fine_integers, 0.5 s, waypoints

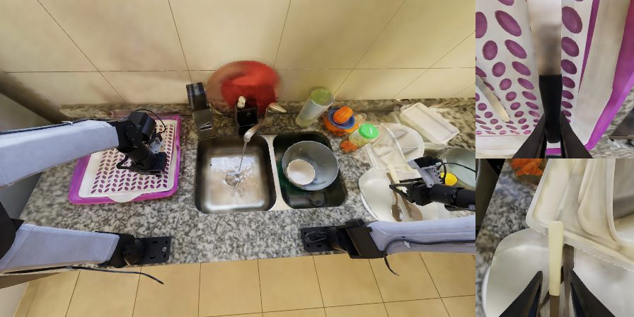R 157 -599 41, 49 12 -86, 25 -97 1, 40. L 254 279 23, -4 1 -100, 0 -100 -1, 16. Camera 49 12 562, 42 -5 -91, -5 -100 3
15727,-59870,4110,-29547,-3862,-8071,4045,25422,27866,2348,-31354,-40,683,1647

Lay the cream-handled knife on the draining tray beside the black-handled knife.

15726,-59881,4148,-29574,-3749,-8055,0,25991,27511,2447,-31393,-47,581,2858
